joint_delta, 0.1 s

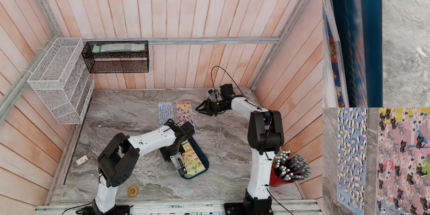R joints 3 126 95 -32 -46 20, 496 -157 95, 28 74 -61, 4 -65 -76, 30. L joints -52 113 85 -62 0 104, 229 16 64, 0 1 -100, -41 91 1, 26. Camera -108 68 874, 63 -1 -78, -2 -100 -1

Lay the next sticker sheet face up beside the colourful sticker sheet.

R525423441455564459501 L500500500500500500499
